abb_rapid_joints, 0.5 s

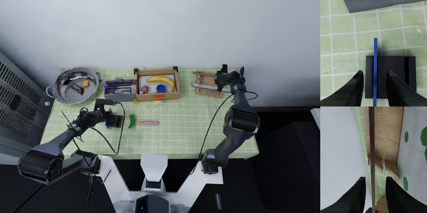R joints -16 97 -70 25 31 64, 445 -372 168, 64 5 -77, -76 14 -63, 21. L joints -14 67 -25 4 24 -11, 244 246 89, 47 -6 -88, -11 -99 0, 25. Camera -142 -29 938, 46 -2 -89, 0 -100 2
T_ROB_R: MoveAbsJ [-15.7,97.1,-69.5,25.1,31.3,64.0], vmax, fine, tool0;
T_ROB_R: g_MoveTo 20.5;
T_ROB_L: MoveAbsJ [-13.6,67.0,-25.3,4.0,23.7,-11.3], vmax, fine, tool0;
T_ROB_L: g_MoveTo 24.9;

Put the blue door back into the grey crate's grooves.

T_ROB_R: g_MoveTo 20.4;
T_ROB_L: MoveAbsJ [-13.8,69.1,-23.9,5.5,20.8,-12.7], vmax, fine, tool0;
T_ROB_L: g_MoveTo 26.1;
